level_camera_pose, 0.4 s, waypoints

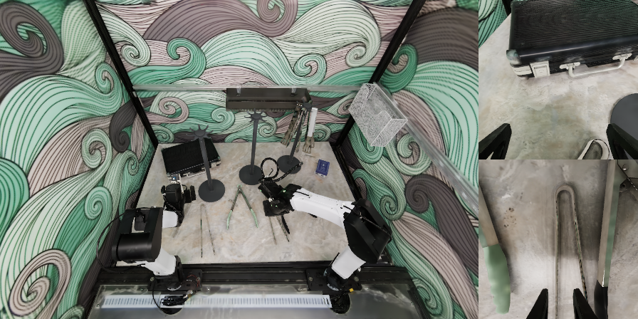R 148 822 392, -6 96 26, 99 2 15, 24. L -284 823 506, -16 51 85, 98 1 18, 94. Camera 887, 0 76 65, 100 0 0
R537706348494596526599502515024 L429706377484551585598501518094

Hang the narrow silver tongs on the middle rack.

R536705348495596527599501513024
